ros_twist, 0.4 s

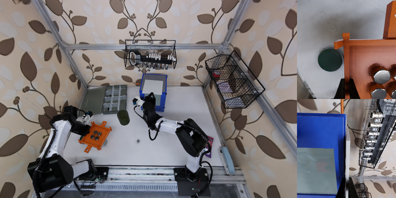R 438 -67 242, 99 -15 -1, 1 1 100, 4. L 217 352 128, 18 -6 -98, -30 -95 0, 7. Camera -127 -61 895, 63 2 -78, 1 -100 -2

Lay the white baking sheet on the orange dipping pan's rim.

right_twist: {linear: {x: 0.000, y: 0.000, z: 0.000}, angular: {x: 0.00, y: 0.00, z: 0.00}}
right_gripper: {position: 0.000}
left_twist: {linear: {x: -0.001, y: -0.001, z: 0.000}, angular: {x: 0.00, y: 0.00, z: 0.00}}
left_gripper: {position: 0.030}
